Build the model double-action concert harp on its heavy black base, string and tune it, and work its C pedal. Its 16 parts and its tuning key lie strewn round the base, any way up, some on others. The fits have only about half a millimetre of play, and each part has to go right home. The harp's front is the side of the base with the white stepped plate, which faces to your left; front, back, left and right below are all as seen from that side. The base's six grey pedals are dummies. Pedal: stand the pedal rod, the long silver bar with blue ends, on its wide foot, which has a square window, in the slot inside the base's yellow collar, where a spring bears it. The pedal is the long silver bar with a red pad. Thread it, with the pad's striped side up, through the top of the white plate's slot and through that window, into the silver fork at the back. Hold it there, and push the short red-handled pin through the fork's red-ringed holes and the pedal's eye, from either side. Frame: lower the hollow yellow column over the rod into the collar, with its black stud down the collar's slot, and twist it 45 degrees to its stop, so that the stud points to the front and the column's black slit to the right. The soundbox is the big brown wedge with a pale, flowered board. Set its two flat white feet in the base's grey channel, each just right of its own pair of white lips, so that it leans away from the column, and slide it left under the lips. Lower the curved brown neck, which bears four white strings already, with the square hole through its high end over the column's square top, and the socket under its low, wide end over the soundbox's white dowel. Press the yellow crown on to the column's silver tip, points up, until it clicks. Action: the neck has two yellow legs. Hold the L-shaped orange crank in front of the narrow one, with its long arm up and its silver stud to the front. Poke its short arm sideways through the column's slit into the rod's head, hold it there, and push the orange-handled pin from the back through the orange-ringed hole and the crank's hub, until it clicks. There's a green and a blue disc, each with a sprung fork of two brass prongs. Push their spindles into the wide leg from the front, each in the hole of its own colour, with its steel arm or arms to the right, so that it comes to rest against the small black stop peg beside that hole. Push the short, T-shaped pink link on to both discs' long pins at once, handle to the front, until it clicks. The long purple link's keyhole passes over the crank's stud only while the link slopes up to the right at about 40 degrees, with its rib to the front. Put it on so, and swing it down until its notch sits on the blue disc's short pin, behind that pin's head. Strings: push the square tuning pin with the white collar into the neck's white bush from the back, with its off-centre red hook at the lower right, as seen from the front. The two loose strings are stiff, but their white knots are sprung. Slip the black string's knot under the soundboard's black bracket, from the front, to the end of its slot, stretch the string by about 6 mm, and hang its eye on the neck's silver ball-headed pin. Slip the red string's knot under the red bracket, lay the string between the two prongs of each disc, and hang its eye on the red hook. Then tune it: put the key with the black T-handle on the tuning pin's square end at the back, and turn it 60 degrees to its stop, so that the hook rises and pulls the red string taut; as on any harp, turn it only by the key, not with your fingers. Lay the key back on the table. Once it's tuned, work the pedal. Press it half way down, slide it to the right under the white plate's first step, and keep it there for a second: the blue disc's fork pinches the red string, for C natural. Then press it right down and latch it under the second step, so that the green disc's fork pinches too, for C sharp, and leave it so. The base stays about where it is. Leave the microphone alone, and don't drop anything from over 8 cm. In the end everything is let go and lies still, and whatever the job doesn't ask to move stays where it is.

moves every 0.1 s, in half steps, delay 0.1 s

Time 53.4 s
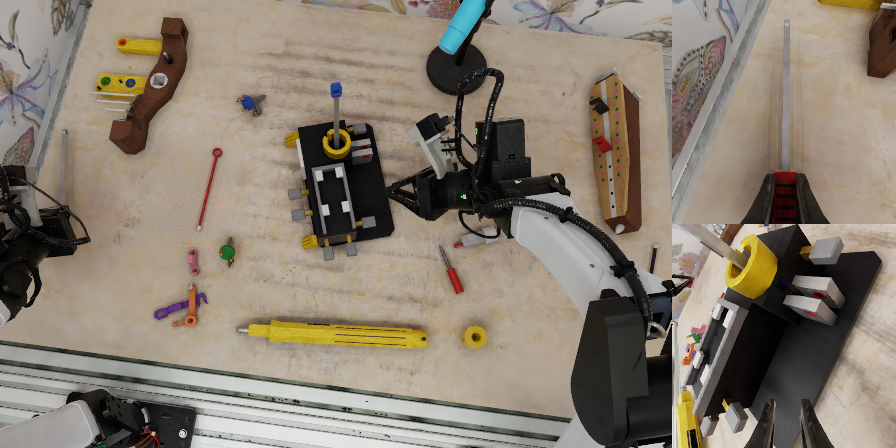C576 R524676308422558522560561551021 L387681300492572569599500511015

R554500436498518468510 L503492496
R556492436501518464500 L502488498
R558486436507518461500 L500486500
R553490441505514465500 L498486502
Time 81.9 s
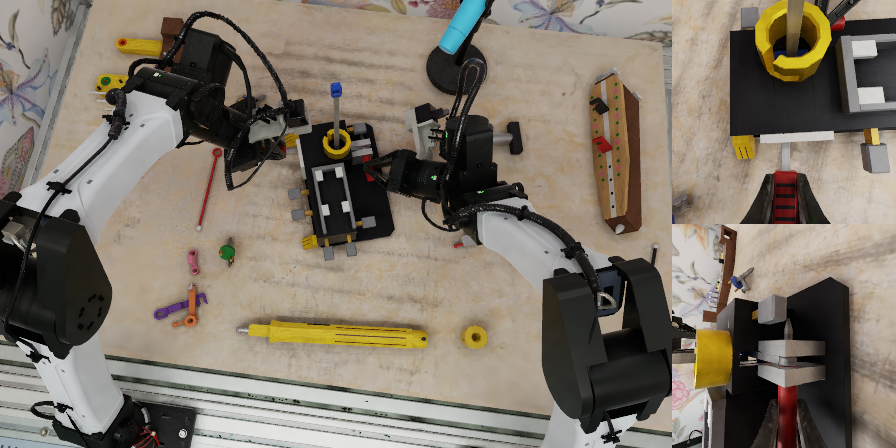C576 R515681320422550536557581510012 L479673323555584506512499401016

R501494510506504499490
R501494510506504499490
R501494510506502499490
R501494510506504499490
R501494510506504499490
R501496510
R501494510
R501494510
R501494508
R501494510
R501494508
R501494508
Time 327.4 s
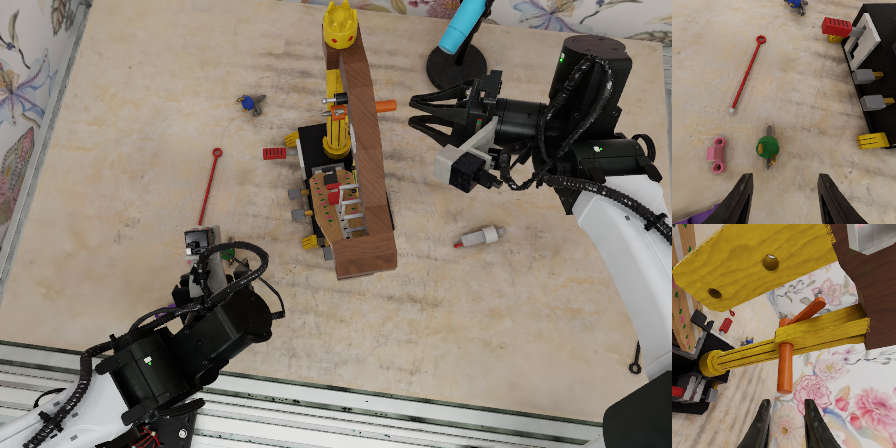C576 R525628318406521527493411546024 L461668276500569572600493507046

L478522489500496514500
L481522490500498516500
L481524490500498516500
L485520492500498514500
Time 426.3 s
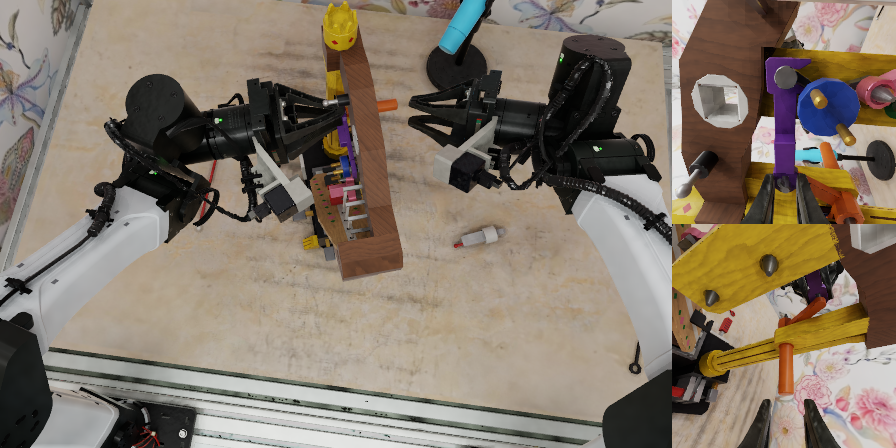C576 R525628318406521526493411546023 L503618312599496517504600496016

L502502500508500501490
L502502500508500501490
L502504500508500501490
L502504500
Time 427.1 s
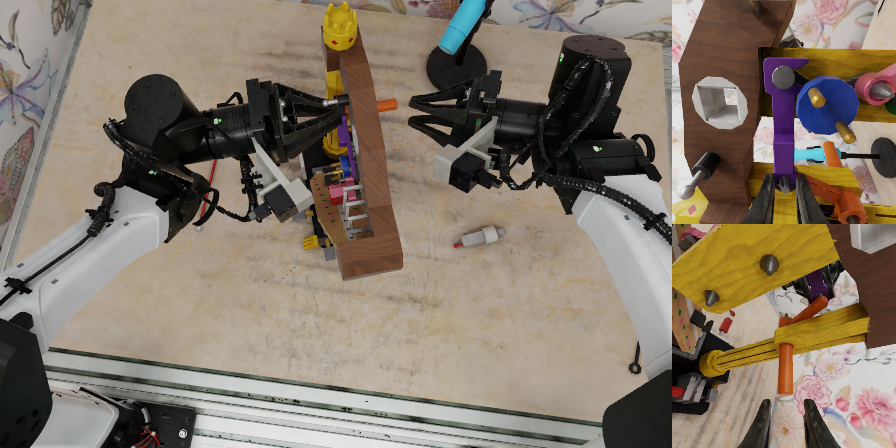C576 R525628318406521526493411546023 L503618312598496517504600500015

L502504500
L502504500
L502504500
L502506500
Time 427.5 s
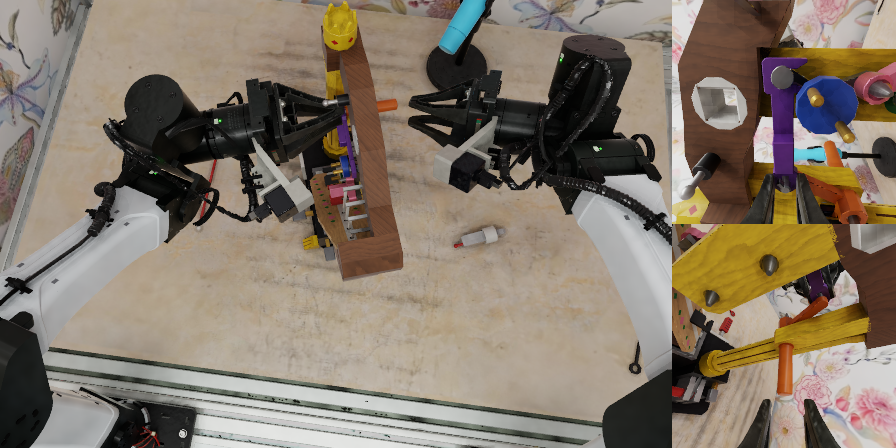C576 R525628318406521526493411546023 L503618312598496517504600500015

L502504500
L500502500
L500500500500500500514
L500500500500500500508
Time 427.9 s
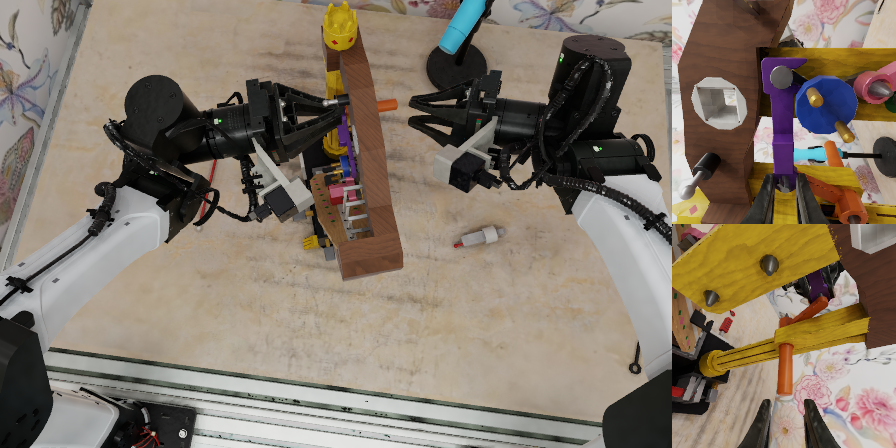C576 R525628318406521526493411546023 L503618312598496517504600501016

L500500500498500498506
L500488502494498497500
L500490502490498497500
L500490502490498497500
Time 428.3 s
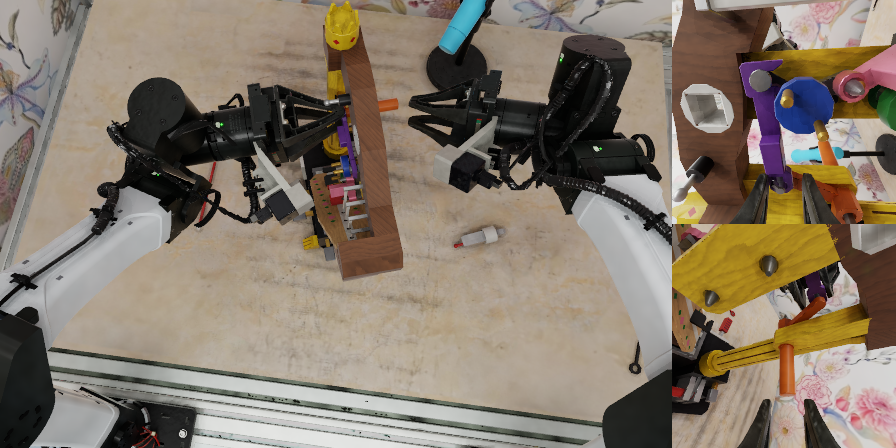C576 R525628318406521526493411546023 L503619311599496516503600506024

L500490502490498497500
L488490504492498497500
L478492503494498499500
L466492500
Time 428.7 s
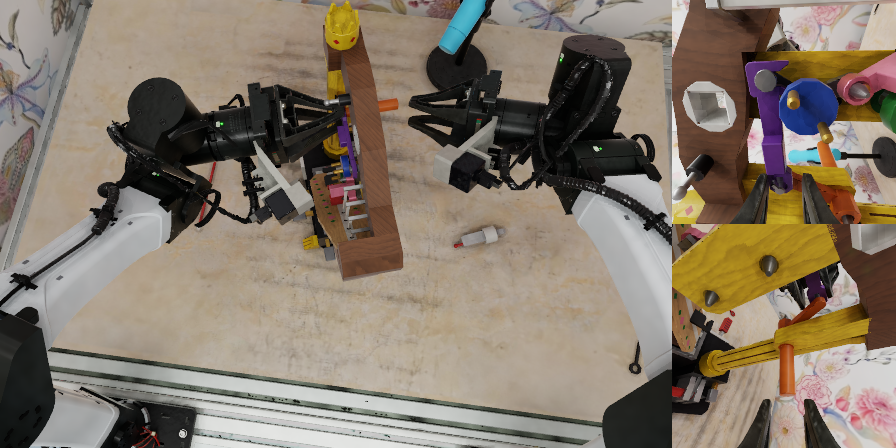C576 R525628318406521526493411546023 L503619311599496516504600502024

L459492497
L457492494
L463492497
L465492497
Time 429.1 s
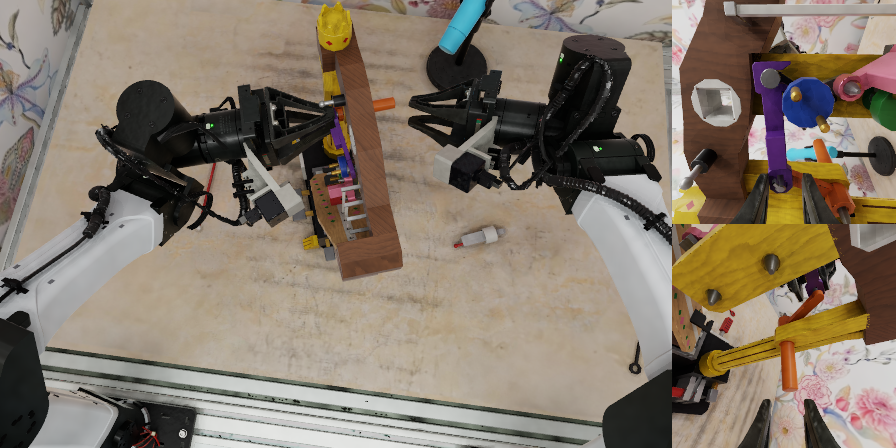C576 R525628318406521526493411546023 L500620311599496516504600500024

L465492497
L466488499
L468466500511496494500
L472458500515496494500
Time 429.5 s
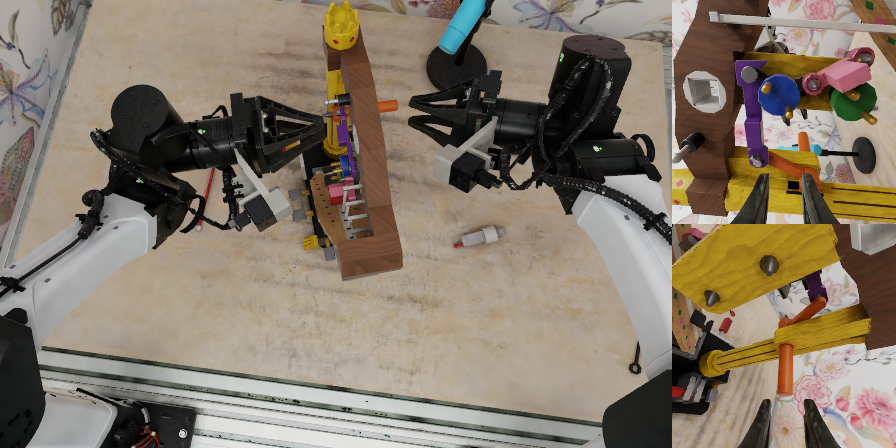C576 R525628318406521526493411546023 L497624310599499515502600494023

L476454499517496494500
L480448499519496493500
L482446500519496493500
L482446500519496493500
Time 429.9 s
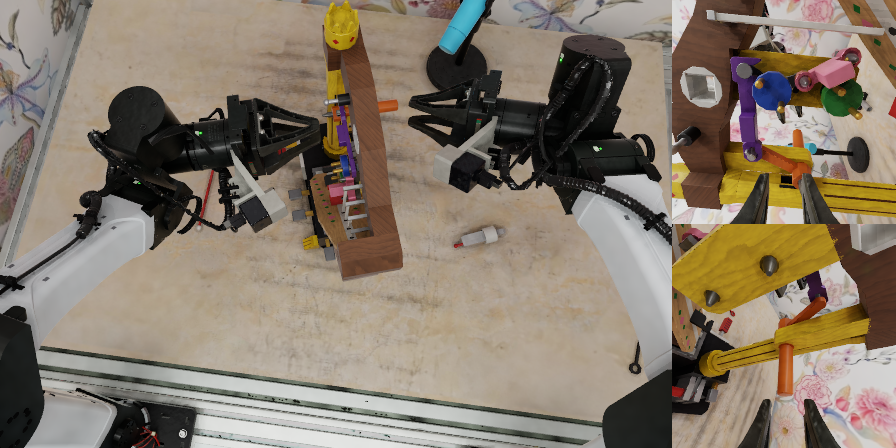C576 R525628318406521526493411546023 L496626310599500515501600492023

L482446500519496493500
L482446500519496493500
L486450500519496493500
L492464499516498496500
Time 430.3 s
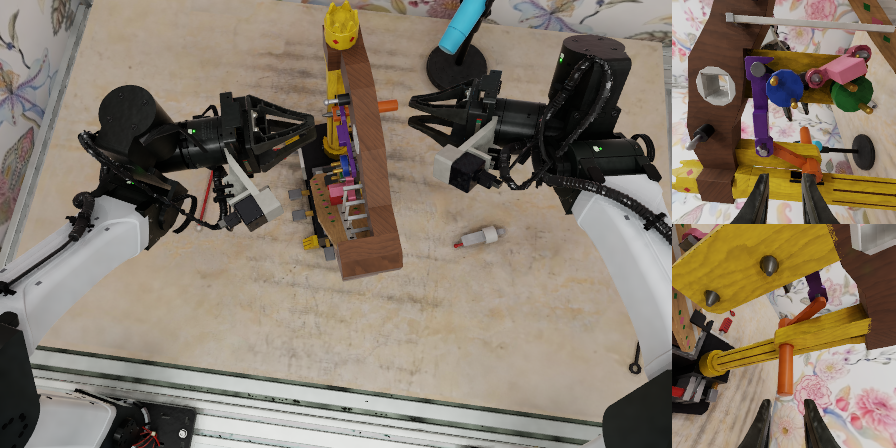C576 R525628318406521526493411546023 L494622310599498516503600496023

L498482502508498497500
L501492504
L501496504
L501498504
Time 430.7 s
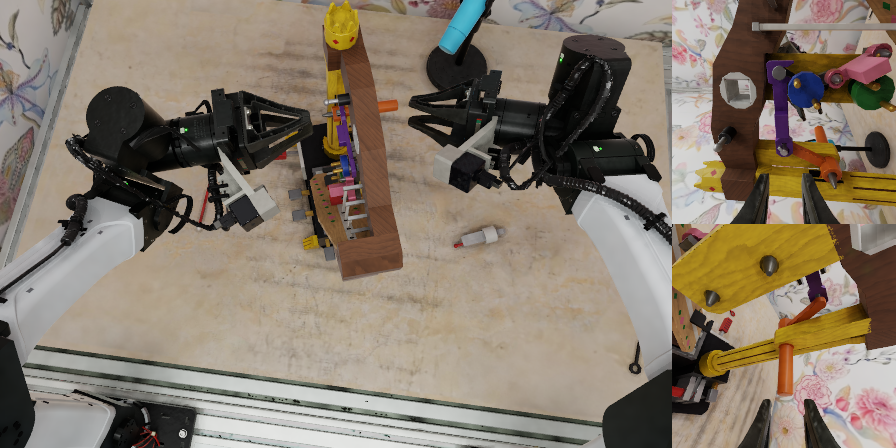C576 R525628318406521526493411546023 L494619309599496516504600500023

hold
hold
hold
hold
hold
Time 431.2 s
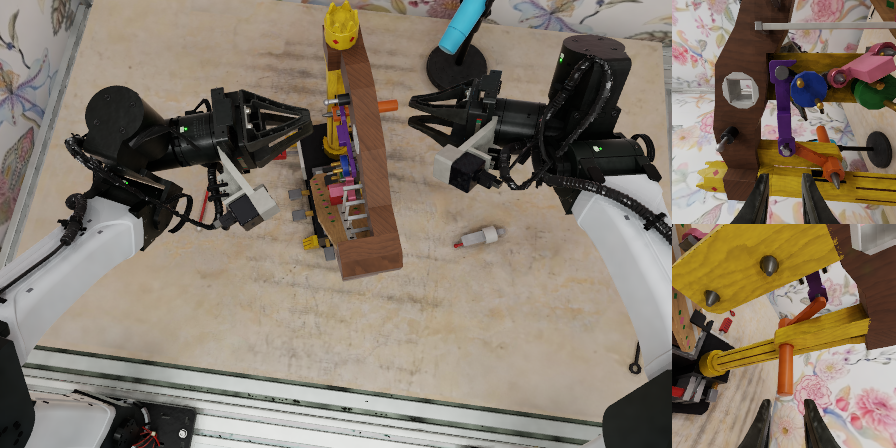C576 R525628318406521526493411546023 L494619309599496516504600501023

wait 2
R504502499492502501500
R508504499484506502500
R514508500472510504500
R520512499462514503500
R524516499454518504500
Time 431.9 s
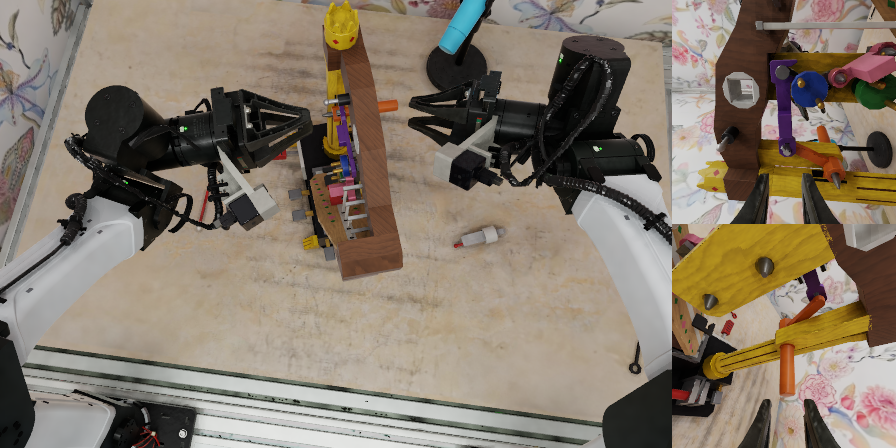C576 R525628318406522526495415552023 L494618309599495516504600501023

R528516498448522505500
R530516500446524505500
R530516498444526505500
R527516494444526505500
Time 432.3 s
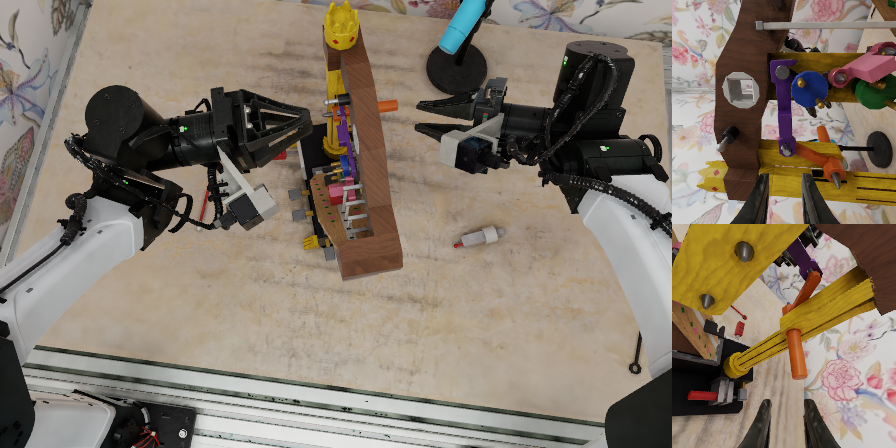C576 R529632318408527529503431572023 L494618309599495516504600501023

R527514494444526505500
R527512492444526505500
R527510490446526505500
R527508490446528507500
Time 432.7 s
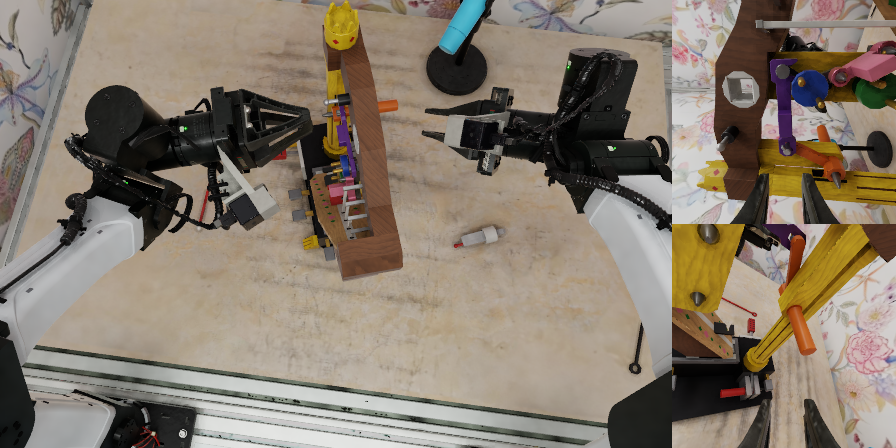C576 R532636318411532531512450586023 L494618310599495516504600501023

R527506490448528507500
R527506490448528507500
R527510488446528507500
R527514488446530505500
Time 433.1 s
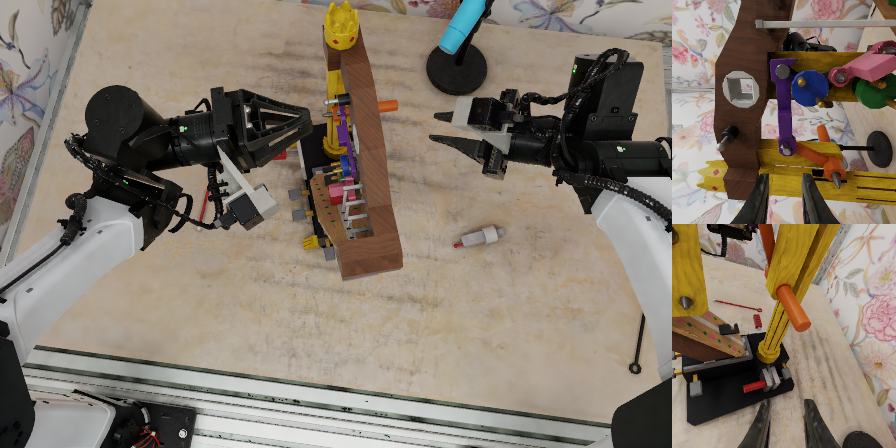C576 R535638317413537533524473593023 L494618310599495516504600501023

R527512488448530505500
R528512486448530505525
R530510486450532505525
R530510486450532505514
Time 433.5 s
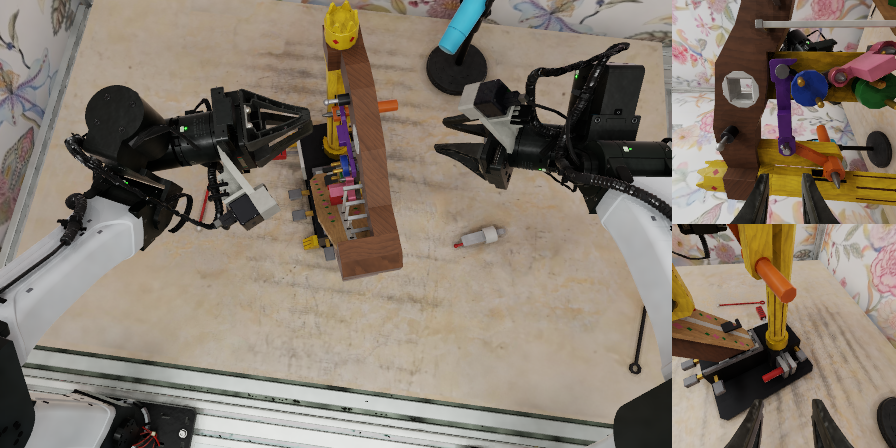C576 R538642316417544534537499593040 L494619310599496516504600501023

R530510484450532505500
R530512484450532503500
R530512484452532502500
R530510484452534502500
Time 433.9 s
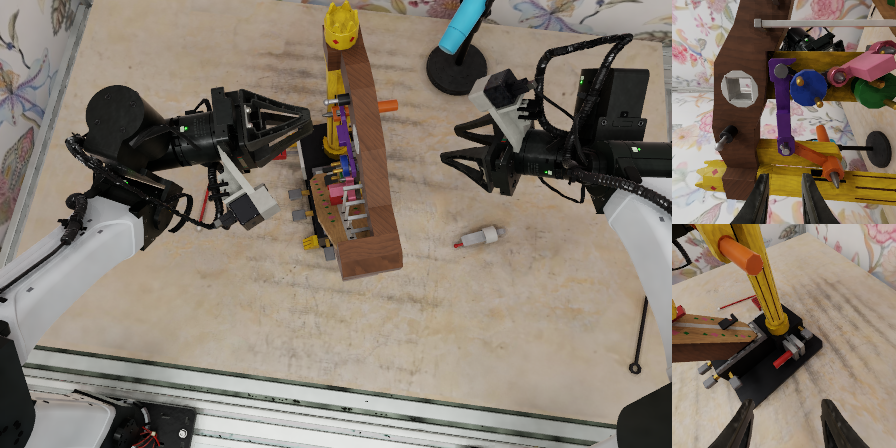C576 R542646314421551533550522584047 L494619310599496516504600500023

R528508486454534502500
R528506486454534500500
R528506486454534500500
R529504488456536500500
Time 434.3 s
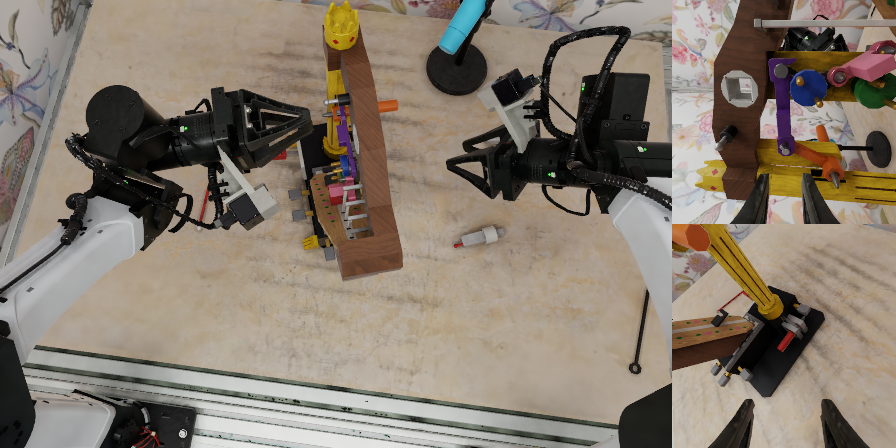C576 R545650312425559532561541568047 L494619310599496516504600500023

R531508488456536500500
R531510488456536500500
R531510488456536500500
R529512490456536500500
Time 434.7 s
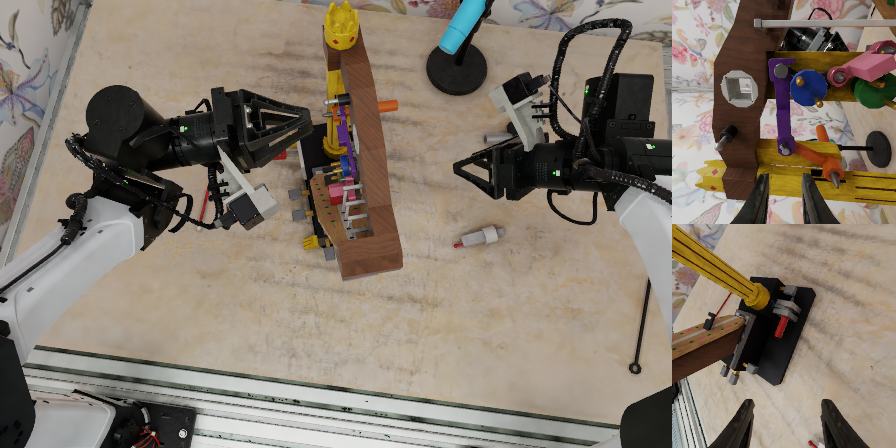C576 R548652309430565529570554546047 L494619310599496516504600500023

R527516488454538500500
R527520488454538500500
R529526488451538498500
R529530488451540498500
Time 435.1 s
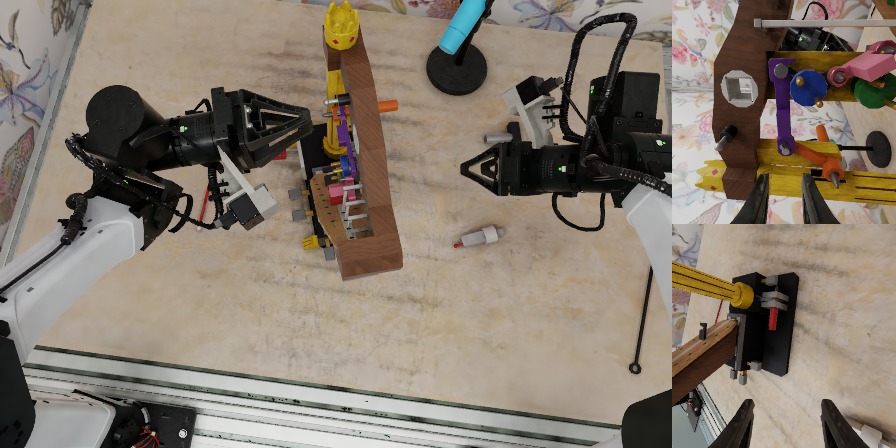C576 R551653307435572526576562518047 L494619310599496516504600500023

R528530486451540498500
R528528484451540498500
R528526486453540496500
R528526486455540496500
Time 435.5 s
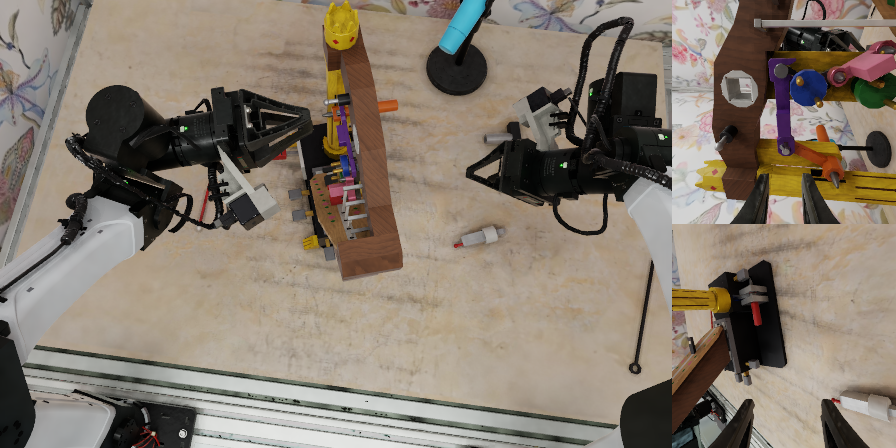C576 R554656305440577522577563494047 L494619310599496516504600500023

R530528484455542494500
R530530484453542494500
R530530484453542494500
R530530484455542494500
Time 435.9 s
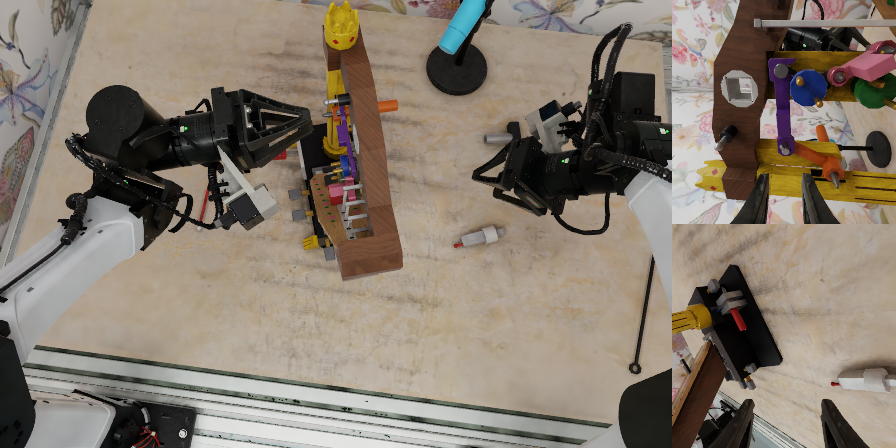C576 R557659304445581517575558467047 L494619310599496516504600500023

R530530480455542492500
R530528480455542492500
R530528480457544492500
R531530478456544490500
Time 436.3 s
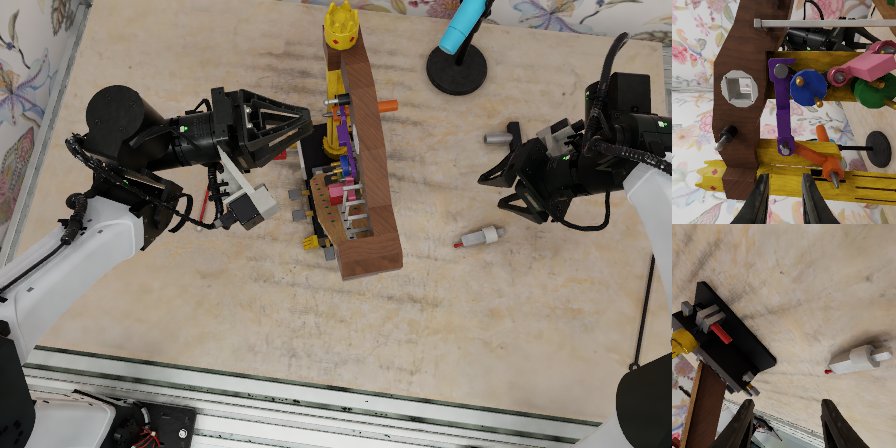C576 R560662302449585511567547442047 L494619310599496516504600500023

R531530476454544490500
R531532476454544488500
R531532474454544488500
R533532471456544486500
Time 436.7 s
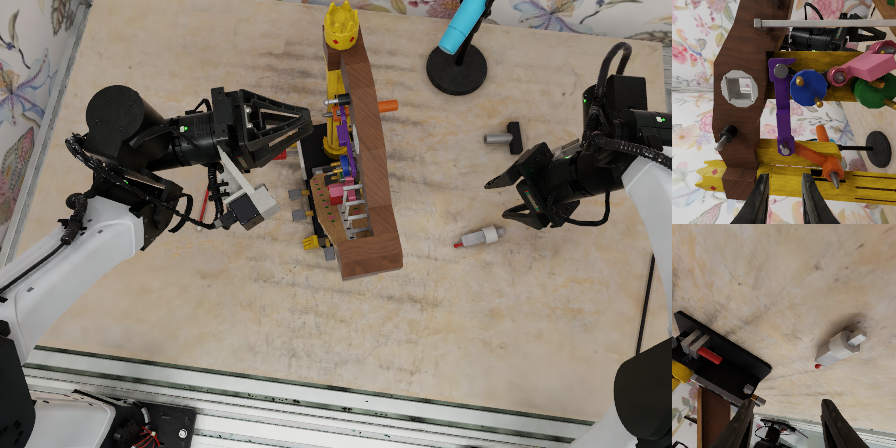C576 R563666299454589504555532422047 L494619310599496516504600500023

R534534469456544486500
R535534471460540485500
R531532474466534486500
R527526476472528488500
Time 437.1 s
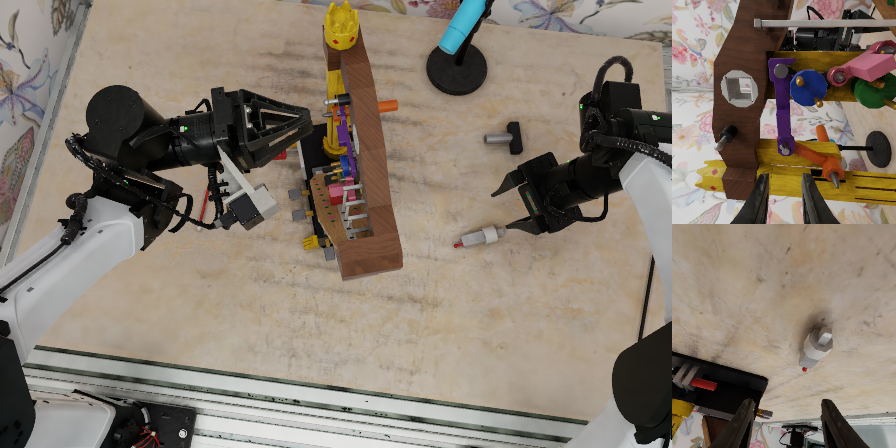C576 R566670297458591497539514409047 L494619310599496516504600500023

R523524479477520491500
R521526477479516493500
R521528475481512492500
R519528473481510492500
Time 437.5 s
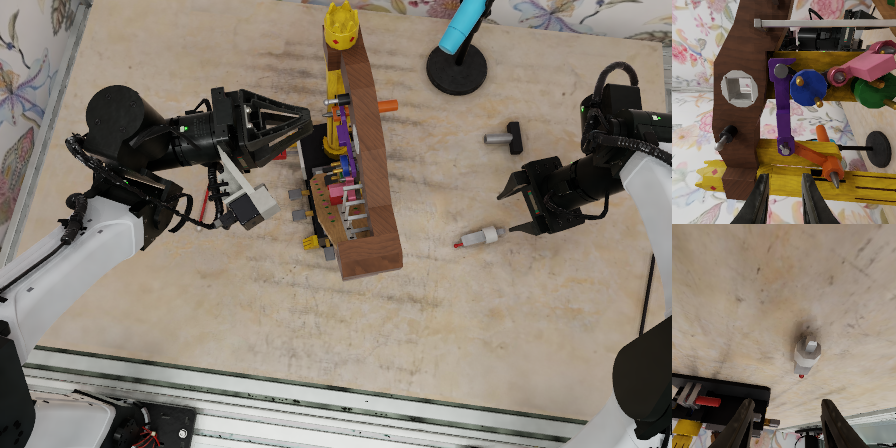C576 R568671296461592495530507405047 L494619310599496516504600500023

R517528474483508494500
R513524478485506494500
R512522482487504496500
R510518485489504495500
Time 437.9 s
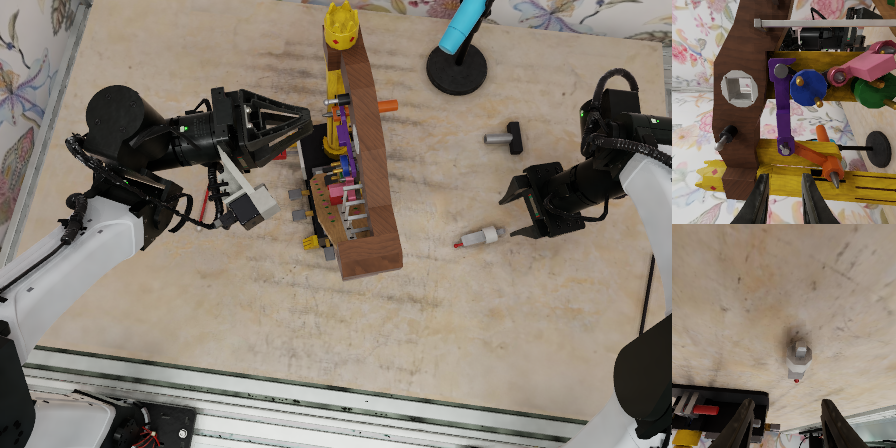C576 R569673294462592493527504404047 L494619310599496516504600500023

R510518485490502497500
R510516485490502497500
R510516485492502497500
R508514485492500497500
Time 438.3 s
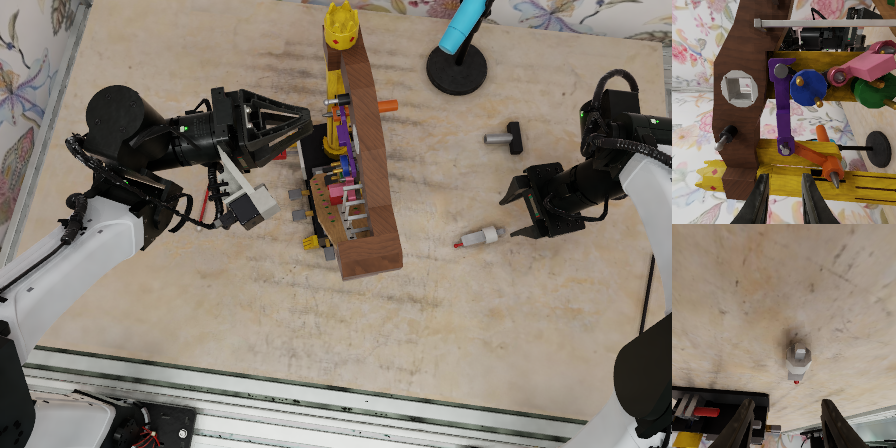C576 R569674294462592492526503403047 L494619310599496516504600500023

R505510489494500497500
R503504494
R501500496
R499496496
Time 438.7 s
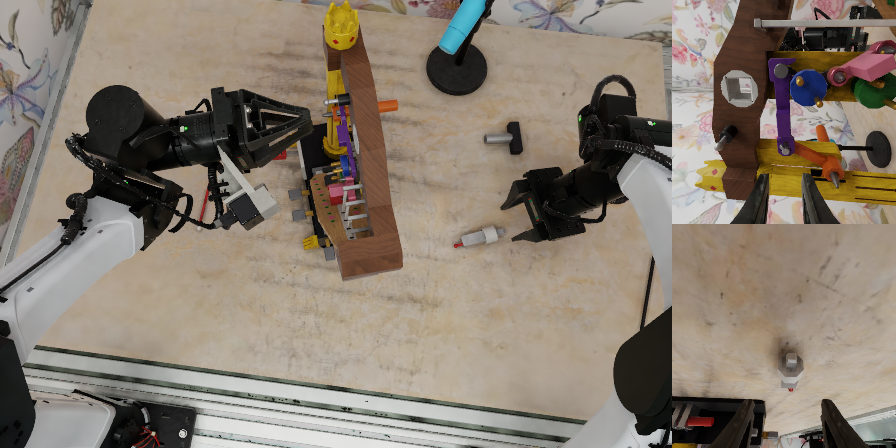C576 R570675293463593490526500403047 L494619310599496516504600500023

R498496498
hold
hold
hold
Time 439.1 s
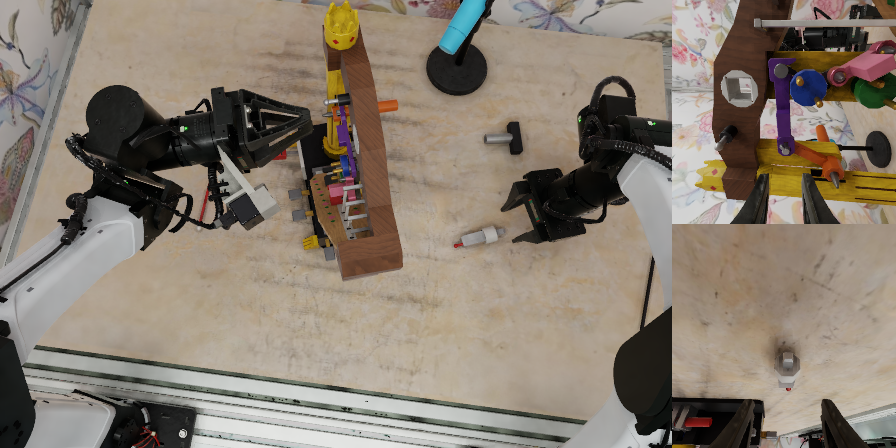C576 R570675292463592489526499403047 L494619310599496516504600500023

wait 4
R496512501501502504500
R492528497501502508500
R485536496501502508500
R481540496501500506500
R480536503505500505500
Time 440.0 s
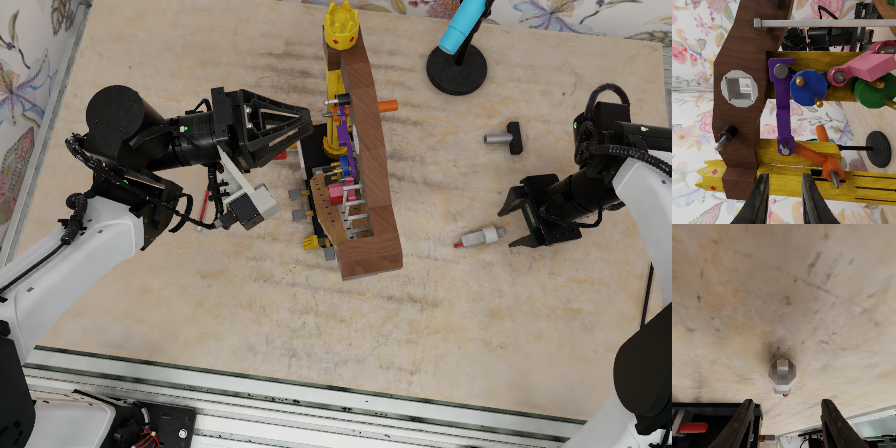C576 R570678291462592488525498403047 L494619310599496516504600500023

R483534506504500503500
R484528504
R483524506
R482524502
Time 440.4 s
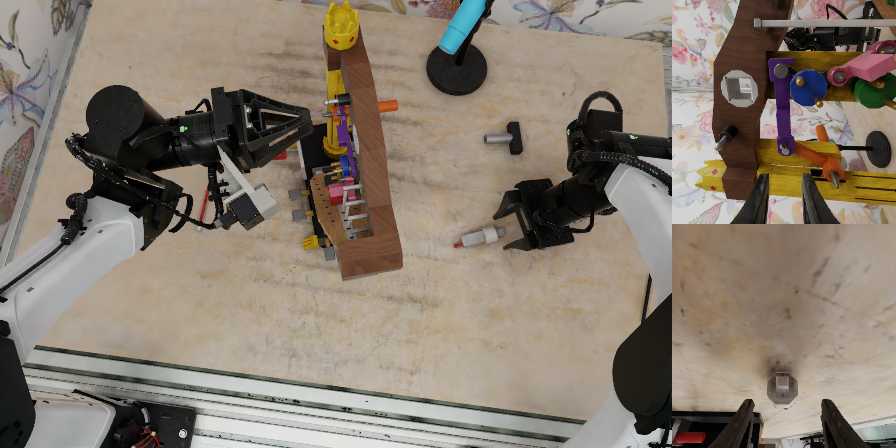C576 R569682291462592489524499403047 L494619310599496516504600500023

R482526500
R482528498
R482528500
R482526500
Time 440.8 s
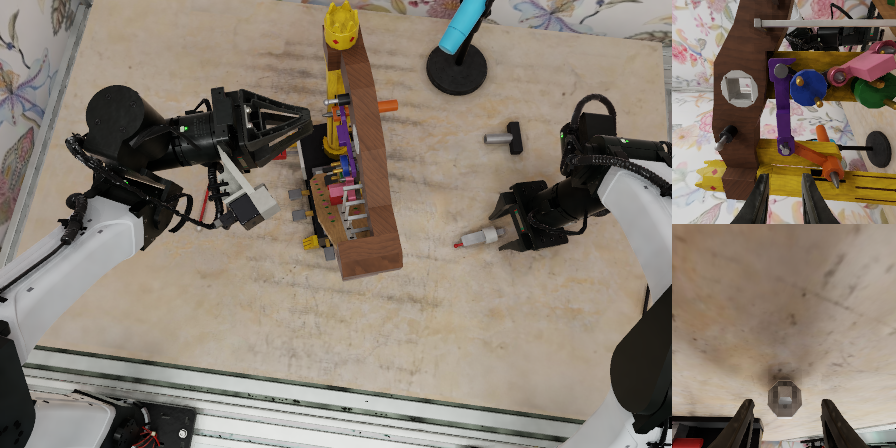C576 R568684291462592489524499403047 L494619310599496516504600500023

R484520500
R486516500
R488512500
R490512499
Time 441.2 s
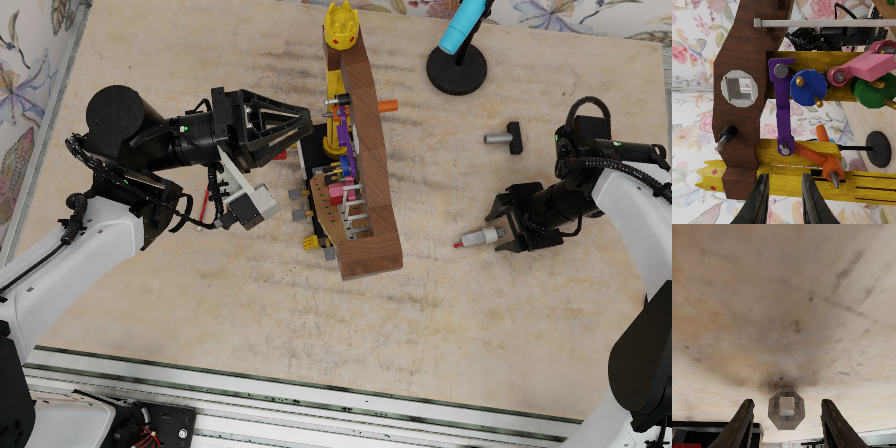C576 R567686291462592490524499403047 L494619310599496516504600500023

R490510497
R490510497
R490510497
R494506499
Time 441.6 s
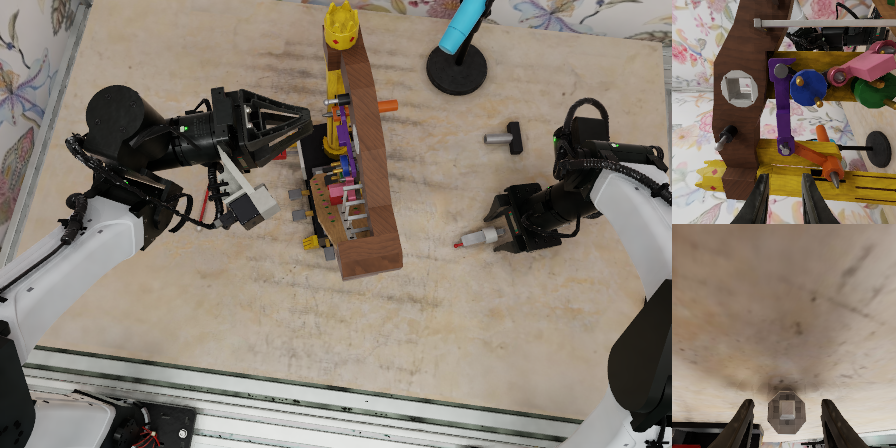C576 R566687291461592490525499403047 L494619310599496516504600500023

R496502501
hold
hold
hold
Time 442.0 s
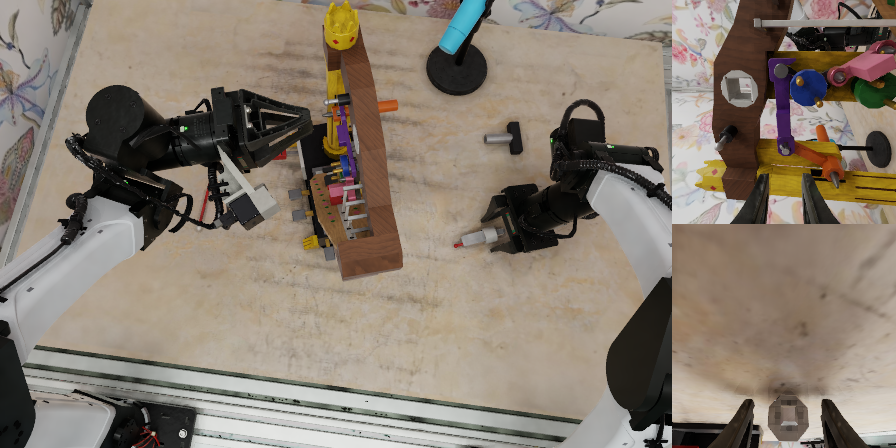C576 R566687291461591490525500403047 L494619310599496516504600500023

hold
R500500500500500500460
R500500500500500500460
R500500500500500500472
R500500500500500500477
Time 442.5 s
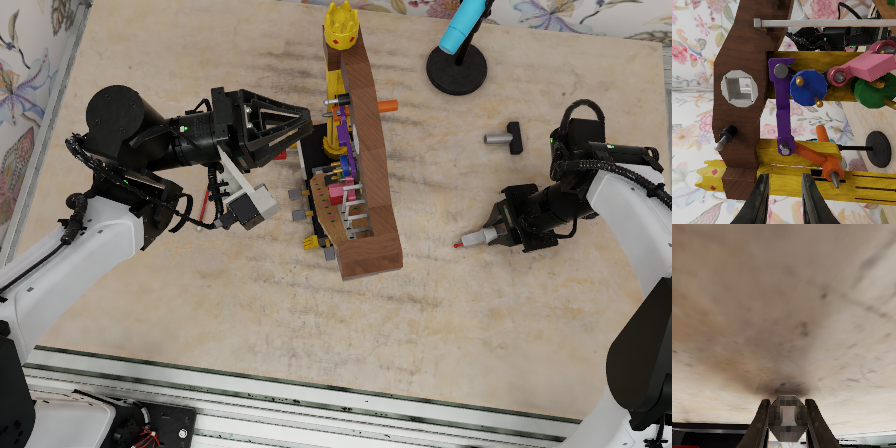C576 R566687291460591490525500403024 L494619310599496516504600500023

R500500498500500500476
R500500498500500500476
R500500500
R502500500
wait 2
R502478500
R502456500
R495430505506500501490
R488408514512498502490
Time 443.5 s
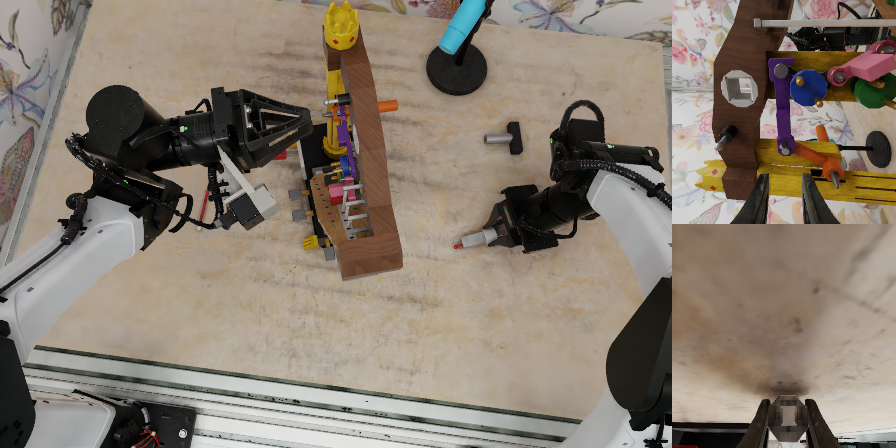C576 R566686290460591489525499403024 L494619310599496516504600500023

R475390525529498504490
R464380535543500504490
R459382540551502507490
R459392544556506509490
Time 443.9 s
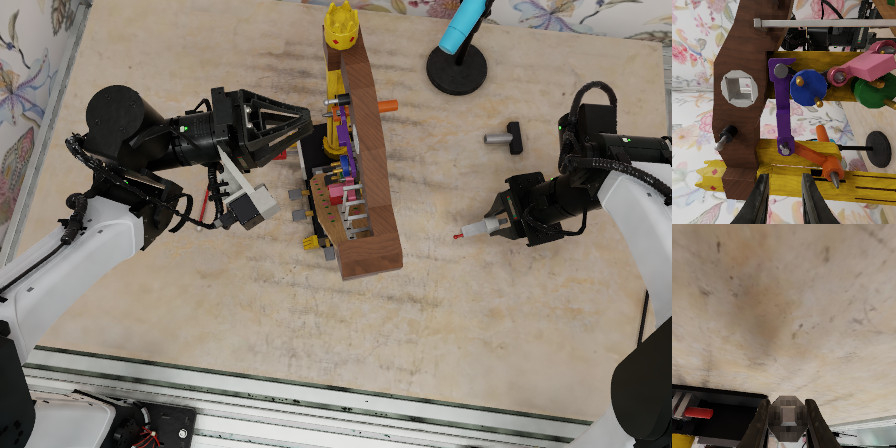C576 R562674293460592499526510404024 L494619310599496516504600500023

R462406547558506510490
R464412549558506512490
R465410553562504514490
R465404557565504516490
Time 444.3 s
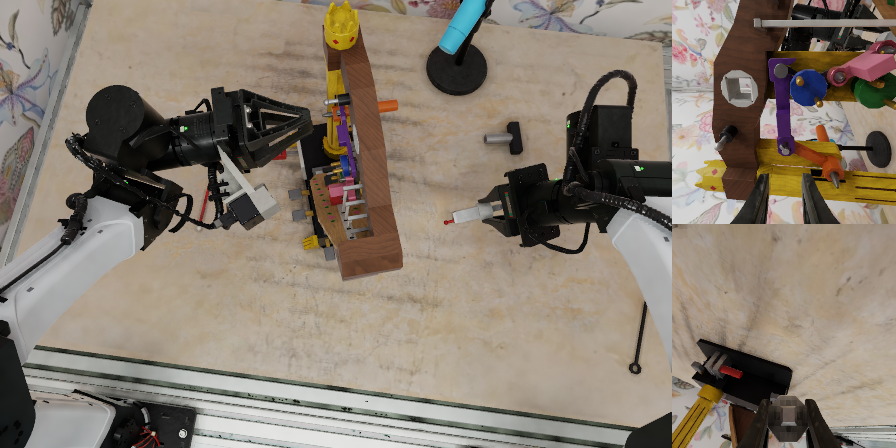C576 R557664296457588520523532408024 L494619310599496516504600500023

R467398557569502515490
R467394555569500517490
R467390553571498517490
R466384551571498519490
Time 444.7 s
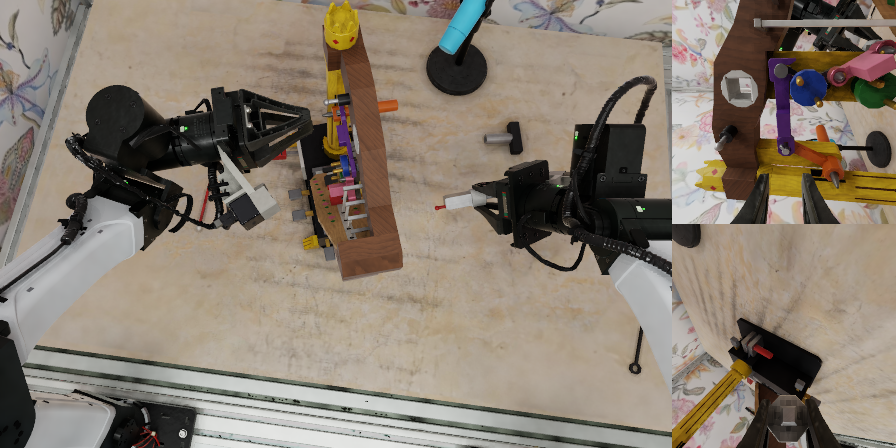C576 R552656299452578540519554418024 L494619310599496516504600500023

R466380549573496519490
R468374547573494521490
R469368540575492520490
R469364536575492520490
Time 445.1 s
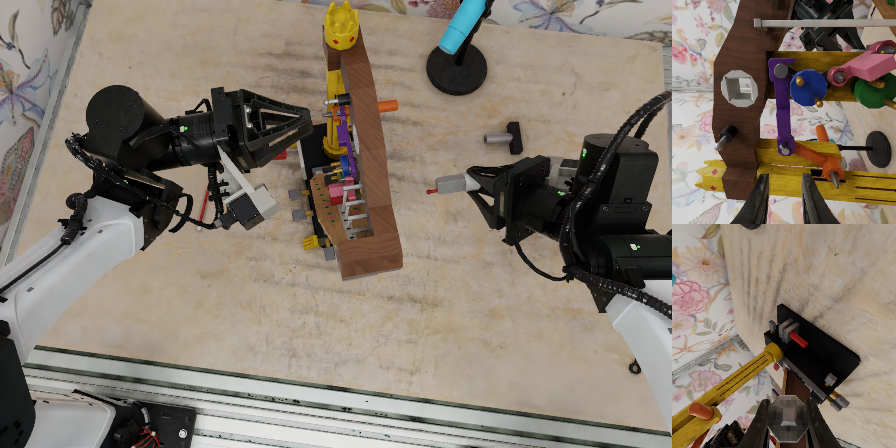C576 R548648303446562557514574434024 L494619310599496516504600500023

R467356529578492522490
R467350523578490522490
R470342516578490522490
R471336510580490522490
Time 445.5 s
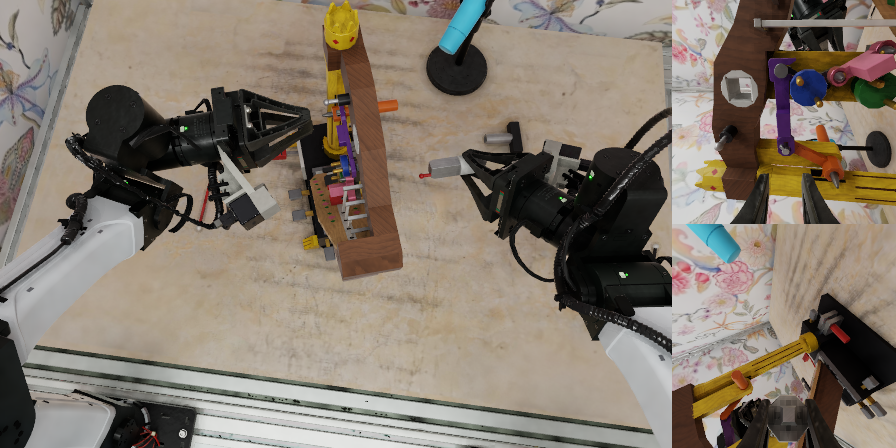C576 R543638306440541569508588454024 L494619310599496516504600500023

R472338502577492518490
R473340494575494516490
R475348491566498511490
R478356489560500510490
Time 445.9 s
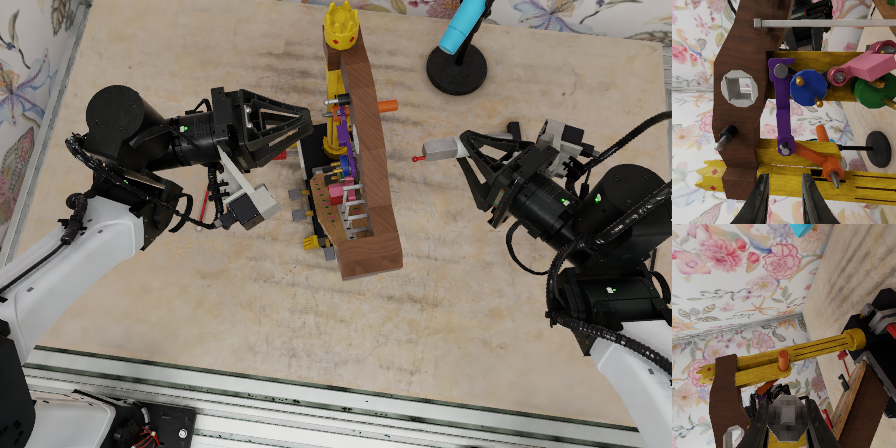C576 R539626307435519574501597476024 L494619310599496516504600500023

R489382491549502506490
R499404492539504505490
R497424492531506504490
R489432491527504503490
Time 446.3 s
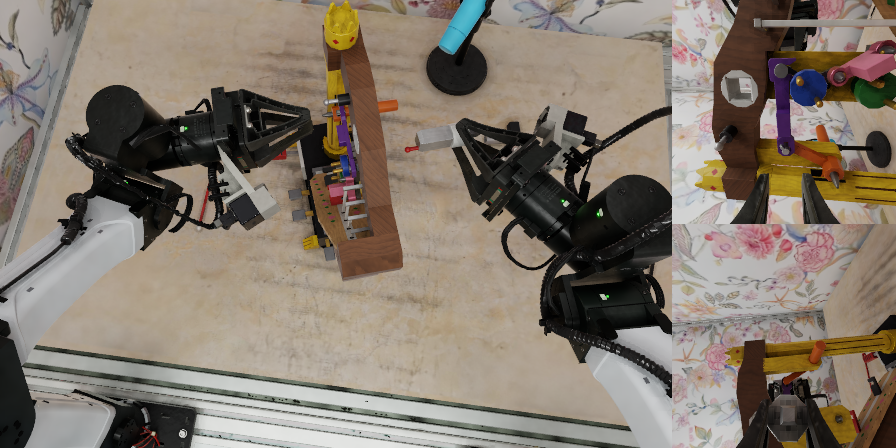C576 R536618306434508575499599489024 L494619310599496516504600500023

R484434488525504503490
R489434489525504503490
R491434491525506503490
R491436491525506503490
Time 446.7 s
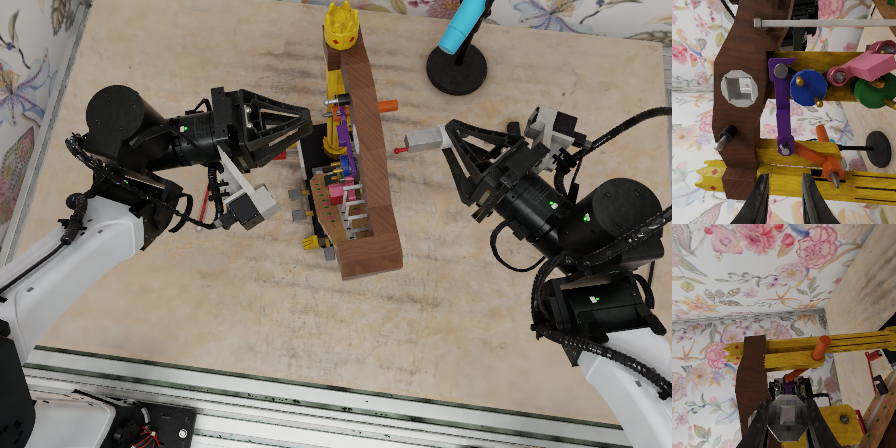C576 R533618306434508574499599489024 L494619310599496516504600500023

R491436491525504503490
R493436491525504503490
R501436492525504503490
R503436494525504503490
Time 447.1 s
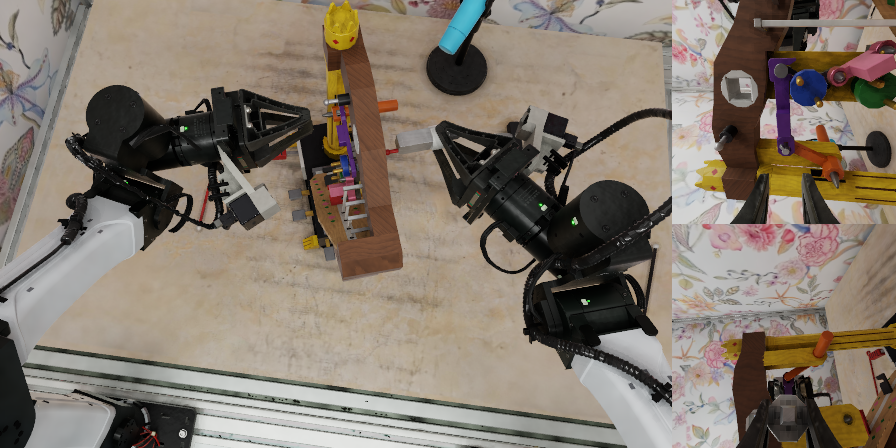C576 R530618305434508574499599489024 L494619310599496516504600500023

R507436493525504503490
R507436493525504503490
R505436493525504503490
R505436493525504503490
R505440493523504503490
